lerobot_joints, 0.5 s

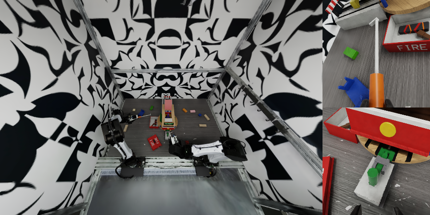R joints 82 83 34 -4 47 42, 165 -17 97, 78 31 -55, 38 -92 2, 31. L joints 25 106 63 -31 61 107, 383 316 112, 47 -75 -47, -84 -21 -51, 15. Camera -116 79 904, 62 -1 -78, -1 -100 1
{"right_j1.pos": 82.2, "right_j2.pos": 82.6, "right_j3.pos": 34.0, "right_j4.pos": -4.3, "right_j5.pos": 46.6, "right_j6.pos": 42.0, "right_grip.pos": 34, "left_j1.pos": 24.8, "left_j2.pos": 105.7, "left_j3.pos": 63.4, "left_j4.pos": -30.6, "left_j5.pos": 60.8, "left_j6.pos": 106.8, "left_grip.pos": 17}

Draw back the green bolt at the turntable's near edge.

{"right_j1.pos": 83.9, "right_j2.pos": 86.7, "right_j3.pos": 34.0, "right_j4.pos": 1.8, "right_j5.pos": 52.1, "right_j6.pos": 43.6, "right_grip.pos": 35, "left_j1.pos": 24.8, "left_j2.pos": 105.7, "left_j3.pos": 63.4, "left_j4.pos": -30.6, "left_j5.pos": 60.8, "left_j6.pos": 106.4, "left_grip.pos": 0}
